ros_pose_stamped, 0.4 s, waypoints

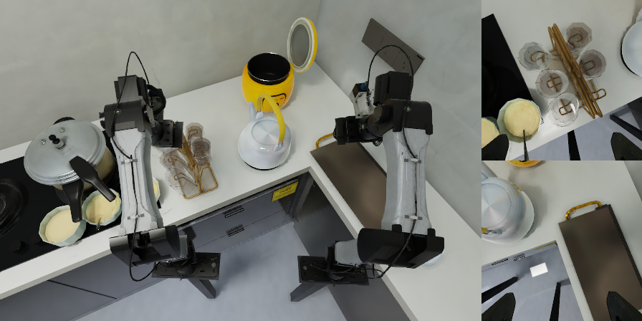R 301 -240 312, 51 7 -85, 13 -99 -1, 82. L 273 282 307, 47 2 -88, 2 -100 -2, 92. Camera -177 40 900, 54 3 -84, 4 -100 -1
right_pose: {position: {x: 0.3014, y: -0.2403, z: 0.3124}, orientation: {x: -0.961, y: -0.061, z: -0.269, w: 0.020}}
right_gripper: {position: 0.0821}
left_pose: {position: {x: 0.2728, y: 0.2823, z: 0.3073}, orientation: {x: -0.970, y: -0.005, z: -0.244, w: 0.010}}
left_gripper: {position: 0.0922}

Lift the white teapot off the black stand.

right_pose: {position: {x: 0.3866, y: -0.0876, z: 0.3277}, orientation: {x: -0.909, y: -0.177, z: -0.369, w: 0.079}}
right_gripper: {position: 0.0621}
